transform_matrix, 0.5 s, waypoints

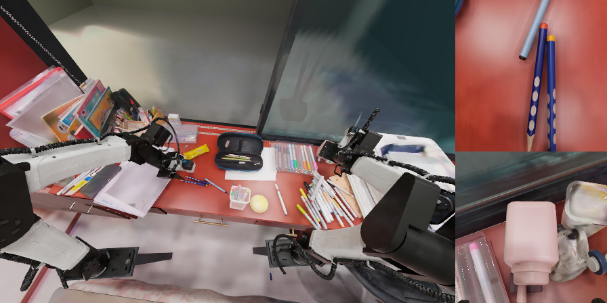R 350 -552 112, 62 -38 -69, -52 -86 0, 73. L 290 86 68, -3 -53 -85, -97 23 -11, 46. Camera 17 -62 637, 55 -6 -83, -5 -100 4
right matrix: 0.587 -0.516 0.624 0.350 -0.353 -0.857 -0.376 -0.552 0.728 0.001 -0.685 0.112; gripper: 0.073
left matrix: -0.249 -0.968 -0.028 0.290 -0.820 0.227 -0.526 0.086 0.515 -0.108 -0.850 0.068; gripper: 0.046

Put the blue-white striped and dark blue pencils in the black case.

right matrix: 0.581 -0.516 0.629 0.352 -0.349 -0.857 -0.380 -0.553 0.735 0.001 -0.678 0.116; gripper: 0.075
left matrix: -0.243 -0.958 -0.150 0.282 -0.833 0.286 -0.473 0.060 0.497 0.010 -0.868 0.031; gripper: 0.047
